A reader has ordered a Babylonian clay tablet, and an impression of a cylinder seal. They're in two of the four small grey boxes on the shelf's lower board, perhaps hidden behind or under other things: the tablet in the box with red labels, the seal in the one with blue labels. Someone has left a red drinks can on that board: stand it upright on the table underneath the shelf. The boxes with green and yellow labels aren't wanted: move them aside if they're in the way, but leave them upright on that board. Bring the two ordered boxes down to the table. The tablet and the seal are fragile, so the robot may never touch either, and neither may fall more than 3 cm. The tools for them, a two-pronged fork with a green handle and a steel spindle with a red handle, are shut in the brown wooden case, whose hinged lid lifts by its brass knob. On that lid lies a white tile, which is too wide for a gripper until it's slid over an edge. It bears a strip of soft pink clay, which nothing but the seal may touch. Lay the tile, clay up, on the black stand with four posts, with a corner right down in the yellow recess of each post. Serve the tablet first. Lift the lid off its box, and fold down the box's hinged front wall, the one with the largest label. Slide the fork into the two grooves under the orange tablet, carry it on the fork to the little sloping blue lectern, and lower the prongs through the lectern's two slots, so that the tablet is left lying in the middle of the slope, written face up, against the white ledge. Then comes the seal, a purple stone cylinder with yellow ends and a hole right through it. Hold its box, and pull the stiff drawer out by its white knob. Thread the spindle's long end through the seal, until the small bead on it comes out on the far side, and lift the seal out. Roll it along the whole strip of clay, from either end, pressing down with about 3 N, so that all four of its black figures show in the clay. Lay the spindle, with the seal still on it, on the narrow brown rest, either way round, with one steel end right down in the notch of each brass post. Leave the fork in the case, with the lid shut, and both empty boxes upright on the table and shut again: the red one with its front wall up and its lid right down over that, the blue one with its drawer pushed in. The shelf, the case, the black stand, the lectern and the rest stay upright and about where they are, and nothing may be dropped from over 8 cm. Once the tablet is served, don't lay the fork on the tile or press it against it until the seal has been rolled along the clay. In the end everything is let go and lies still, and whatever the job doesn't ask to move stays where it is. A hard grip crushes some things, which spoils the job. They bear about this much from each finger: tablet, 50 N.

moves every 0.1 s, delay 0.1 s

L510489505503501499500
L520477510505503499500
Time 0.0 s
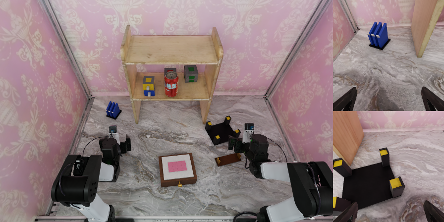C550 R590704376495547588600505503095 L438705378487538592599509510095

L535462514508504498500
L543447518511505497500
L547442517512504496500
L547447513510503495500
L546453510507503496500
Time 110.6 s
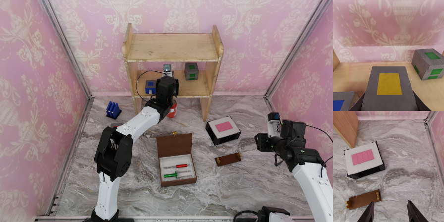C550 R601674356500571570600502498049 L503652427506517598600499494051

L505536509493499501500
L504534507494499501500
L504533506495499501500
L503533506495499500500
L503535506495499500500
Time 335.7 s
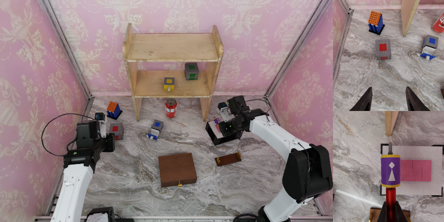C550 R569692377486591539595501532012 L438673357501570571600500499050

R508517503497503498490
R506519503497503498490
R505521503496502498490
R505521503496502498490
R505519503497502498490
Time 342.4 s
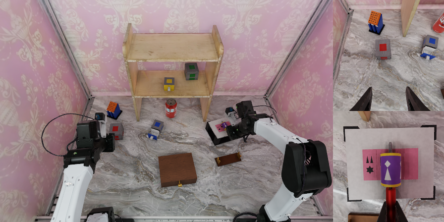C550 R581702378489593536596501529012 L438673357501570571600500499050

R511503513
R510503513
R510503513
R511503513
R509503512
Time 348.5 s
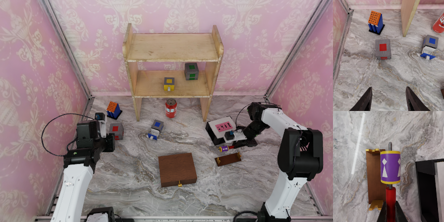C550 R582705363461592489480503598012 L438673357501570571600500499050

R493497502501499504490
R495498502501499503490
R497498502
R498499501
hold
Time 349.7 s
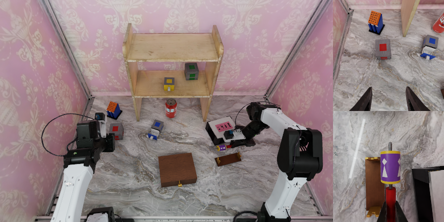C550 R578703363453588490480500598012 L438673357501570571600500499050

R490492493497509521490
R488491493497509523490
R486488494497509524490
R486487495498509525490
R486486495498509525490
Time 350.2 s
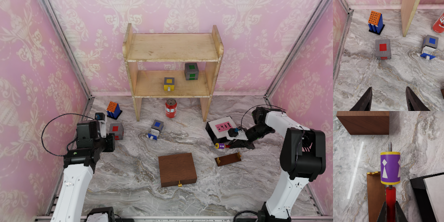C550 R575701361431572493490500600012 L438673357501570571600500499050

R486486495498510525490
R487486495498510525490
R487485496498510525490
R489485497499509522490
R491486498499508520490
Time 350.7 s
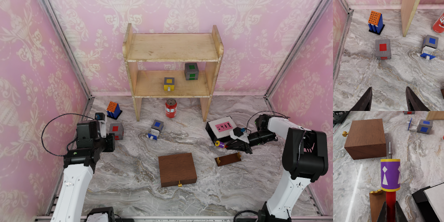C550 R570698359415553499500502600012 L438673357501570571600500499050

R494489499500506514490
R498492501500504509490
R500495501500503506490
R501496500499502504490
R501498499499502503490
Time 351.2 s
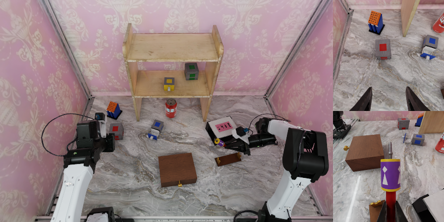C550 R568696359409541503504502600012 L438673357501570571600500499050

R502498499499502502490
R501498499499502502490
R500499498
hold
hold
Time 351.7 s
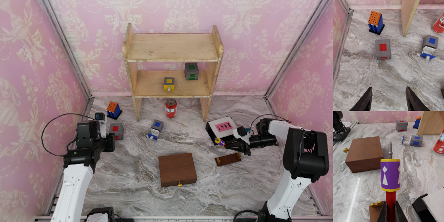C550 R568696358408539504506503600012 L438673357501570571600500499050

hold
hold
hold
hold
hold
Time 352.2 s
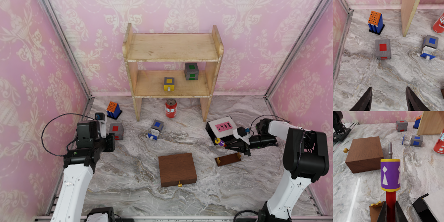C550 R568696358408539504506503600012 L438673357501570571600500499050

hold
hold
hold
hold
hold
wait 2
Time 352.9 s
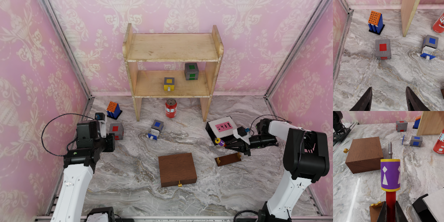C550 R568695358408539504506503600012 L438673357501570571600500499050

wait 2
R503500502501499496490
R506499505502497493490
R509500506504496488490
R511502506504494484490
R513507501503493481490
R515509499502492479490
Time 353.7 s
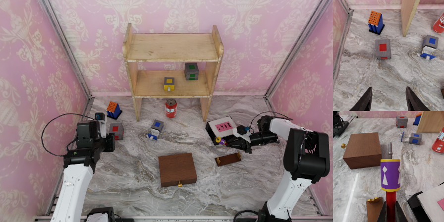C550 R571695360412548504503499600012 L438673357501570571600500499050

R516510497502491477490
R516510497502491476490
R516511496502490476490
R516511496502490476490
R517512495501490476490
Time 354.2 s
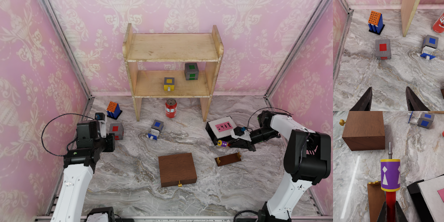C550 R575698360426567498494497600012 L438673357501570571600500499050

R518512495501490475490
R518511495501490475490
R519511496502490476490
R518512496501491477490
R518514495501492478490
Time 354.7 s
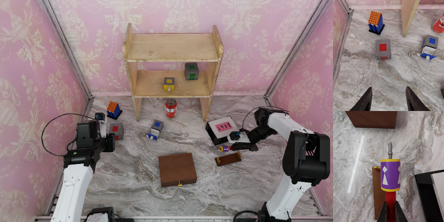C550 R579702358442581492485499599012 L438673357501570571600500499050

R515515496501494482490
R513515497502495486490
R511515498501497489490
R509515499501497490490
R507511501502498491490
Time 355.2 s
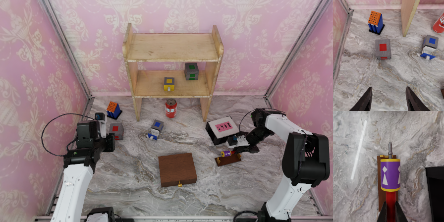C550 R582706356455589490479501598012 L438673357501570571600500499050

R506511500501498492490
R506511500501499493490
R506510501502499493490
R505508501502499494490
R505505502502498494490
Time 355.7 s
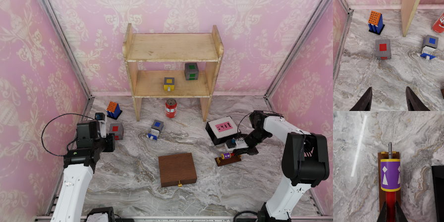C550 R582709355458590490479501598012 L438673357501570571600500499050

R505503503501498495490
R505503502501498495490
R505503502501499495490
R505503502501499495490
R504502501500499496490
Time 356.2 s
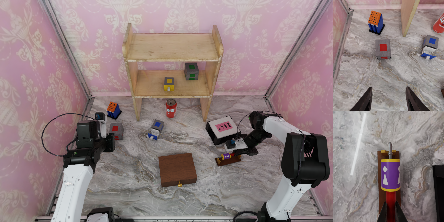C550 R582710355460591490478501598012 L438673357501570571600500499050

R503501501500499497490
R502500501
hold
hold
hold
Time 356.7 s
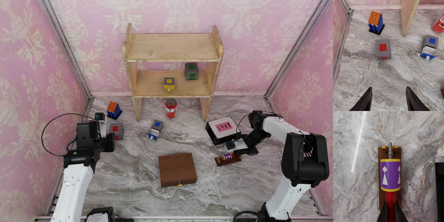C550 R583710355463592490477502597012 L438673357501570571600500499050

hold
hold
hold
hold
hold
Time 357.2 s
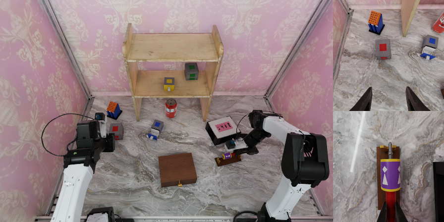C550 R583710356463592490477501597012 L438673357501570571600500499050

hold
R499503498
R499505498
R498508498
R498510498
R498513498
R499515497
R500515497
R500515497
R500514497
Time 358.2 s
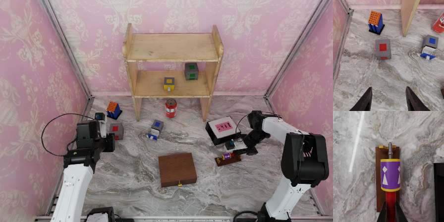C550 R583711356463593492477500597012 L438673357501570571600500499050

R499513496
R499511496
R500511495
R500510495
R499510495
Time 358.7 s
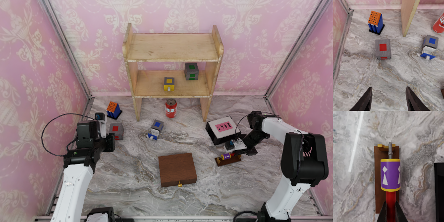C550 R583713356463593492477500597012 L438673357501570571600500499050

R500508496
R500505499
hold
hold
hold
R500501500500500501538 L508508504503502499483
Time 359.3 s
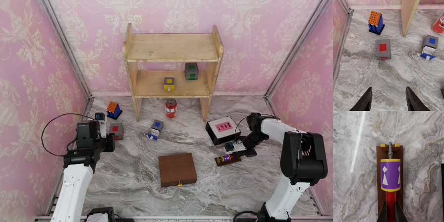C550 R583714355463592490477501597012 L438673357501570571600500499050

R500501500500500500538 L516516507505504499483
R500501500500500500527 L525525510508507498491
L529525514511507498500
L526517517514506497500
L526513520516505497500
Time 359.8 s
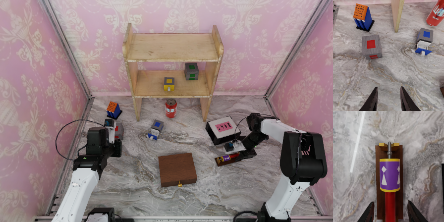C550 R583715355463592490477501597049 L446684357508569572600498490033

L526512522517505497500
L528515522517506497500
R500490501501500500500 L528518522517506497500
R500480504 L529515523518506496500
R500473506502500500500 L529512524519506496500
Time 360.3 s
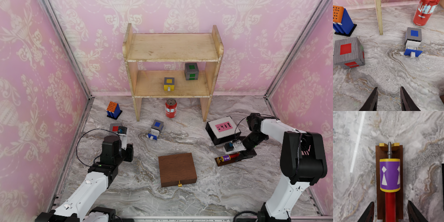C550 R583715355463592489477502597049 L458699362518559579598498479033

R498463509504501501500 L530509524520506495500
R496457508504501501500 L531507524521506495500
R494454505504501501500 L531505523521506494500
R482459510503503504500 L529501523521505494500
R470466512502505507500 L527497524521505494500
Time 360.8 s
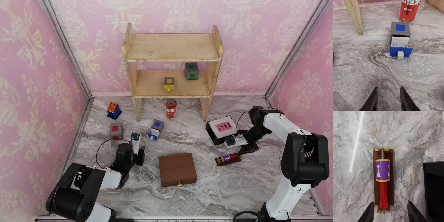C550 R582704359462592493478499598049 L469712367527551582595498469033

R462472515501507509500 L525495523520505494500
R458476518501508510500 L520492523517503495500
R458479521501509510500 L517487525515502496500
R461483522501509510500 L514484524512501496500
R460487525501509510500 L509488516508500497500
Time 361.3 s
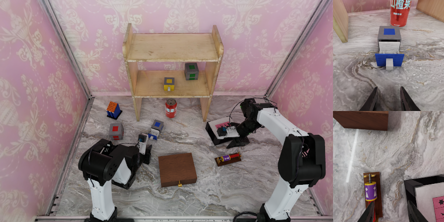C550 R568696363454588496484496599049 L477717373533539586593499464033

R459489527502510511500 L504494507505500499500
R458488528502510511500 L502498502
R456488530503510512500
R455488532504510512500
R454489533504510513500 L501501500
